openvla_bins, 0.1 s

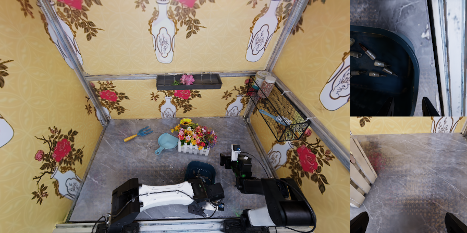R 328 234 894, -2 -34 94, 100 0 2, 93. L 103 420 708, 8 62 78, -22 78 -59, 34. Camera 892, -2 -70 -71

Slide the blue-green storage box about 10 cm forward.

128 128 128 128 128 128 255 128 130 130 128 128 128 95
